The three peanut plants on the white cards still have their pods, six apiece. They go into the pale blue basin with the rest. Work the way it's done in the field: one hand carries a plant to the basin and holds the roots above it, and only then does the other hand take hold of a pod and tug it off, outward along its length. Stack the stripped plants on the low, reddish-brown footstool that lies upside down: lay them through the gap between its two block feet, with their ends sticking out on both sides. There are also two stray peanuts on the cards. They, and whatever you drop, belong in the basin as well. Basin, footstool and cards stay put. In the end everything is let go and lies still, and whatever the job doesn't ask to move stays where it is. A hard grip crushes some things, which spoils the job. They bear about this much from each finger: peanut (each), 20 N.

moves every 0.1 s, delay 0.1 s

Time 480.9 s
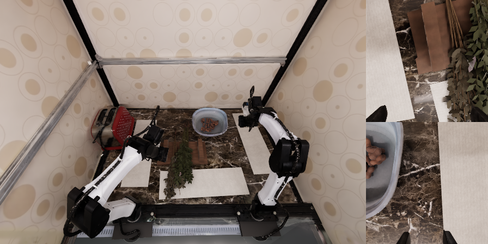C551 R590686400499589545600500501034 L464681345506593536598501480086

hold
hold
hold
hold
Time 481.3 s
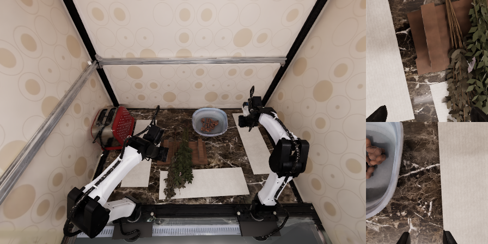C551 R590686400499589545600500501034 L464681345506593536598501480086

hold
hold
hold
hold
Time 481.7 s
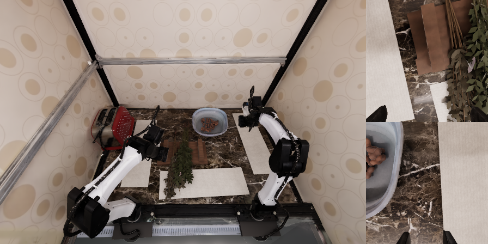C551 R590686400499589545600500501034 L464681345506593536598501480086

hold
hold
hold
hold
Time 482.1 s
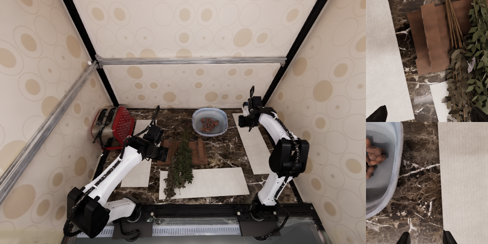C551 R590686400499589545600500501034 L464681345506593536598501480086

done
